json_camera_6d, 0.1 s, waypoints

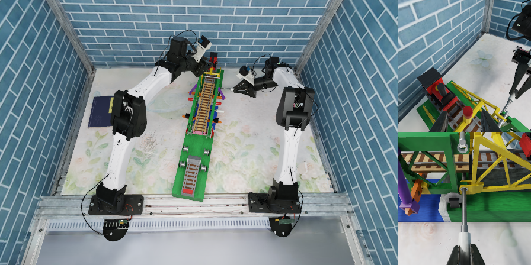R 176 -204 1031, -86 13 49, 16 -85 51, 12. L 38 -309 953, 74 -26 62, 57 73 -38, 36. Camera 890, 2 -49 -87
{"right": {"position": [0.176, -0.204, 1.031], "rotation": [-0.482, -0.517, -0.708, 0.162, -0.846, 0.507], "gripper": 0.012}, "left": {"position": [0.038, -0.309, 0.953], "rotation": [0.351, -0.638, -0.685, 0.571, 0.726, -0.384], "gripper": 0.036}}

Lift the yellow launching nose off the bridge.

{"right": {"position": [0.206, -0.199, 1.025], "rotation": [-0.491, -0.521, -0.699, 0.167, -0.843, 0.511], "gripper": 0.000}, "left": {"position": [0.039, -0.309, 0.953], "rotation": [0.348, -0.639, -0.685, 0.573, 0.724, -0.384], "gripper": 0.036}}
